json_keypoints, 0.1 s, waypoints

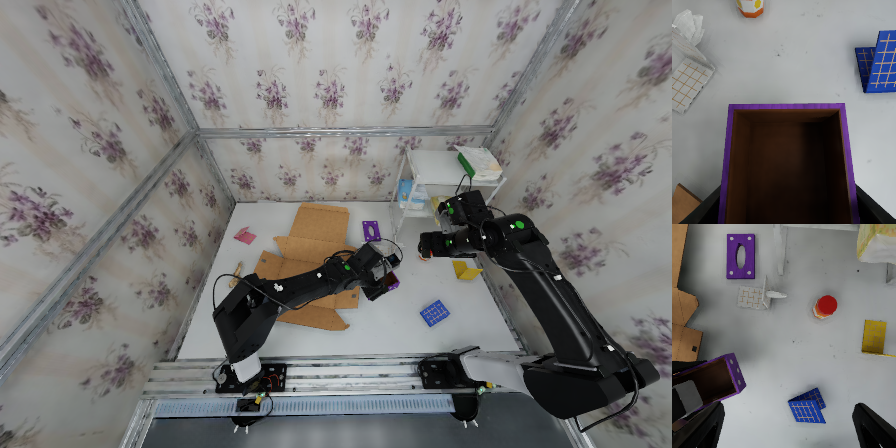R 285 -246 269, 46 1 -89, 0 -100 -1, 93. L 255 -99 107, 22 -60 -77, -93 -37 3, 73. Camera -56 59 788, 64 -1 -77, -2 -100 1
{"right": {"points": [229.5, -246.6, 375.7, 284.6, -189.2, 269.5, 284.7, -302.6, 268.8]}, "left": {"points": [228.8, -27.1, 199.7, 212.0, -116.0, 108.3, 298.0, -81.6, 105.9]}}

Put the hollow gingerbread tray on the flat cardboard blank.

{"right": {"points": [229.1, -246.1, 376.0, 284.6, -188.9, 269.8, 285.0, -302.3, 269.5]}, "left": {"points": [226.6, -3.8, 212.3, 230.6, -92.7, 120.8, 303.6, -45.3, 119.4]}}
